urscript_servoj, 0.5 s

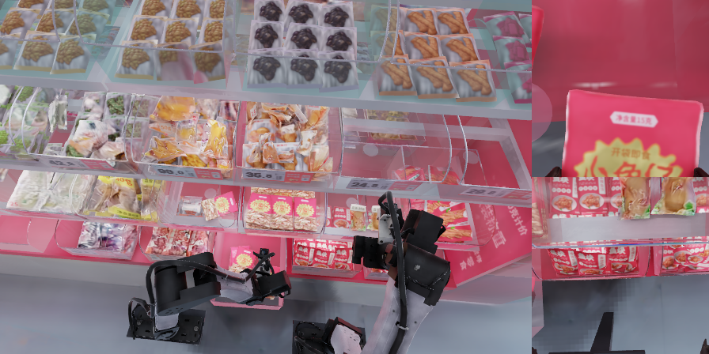R joints -23 63 93 -93 -9 -19, 187 -297 396, 48 -2 -88, -2 -100 1, 92. L joints -68 108 43 -6 -22 -65, 184 -38 41, 47 -15 -87, -2 -99 16, 72. Camera -89 -35 1065, 57 3 -82, 9 -100 2
servoj([-0.3980, 1.1001, 1.6196, -1.6227, -0.1649, -0.3379]) # right
rq_move(0) # right
servoj([-1.1917, 1.8791, 0.7481, -0.1025, -0.3787, -1.1412]) # left
rq_move(55) # left

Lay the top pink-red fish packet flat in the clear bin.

servoj([-1.1952, 1.8950, 0.7139, -0.0797, -0.3830, -1.1490]) # left
rq_move(62) # left
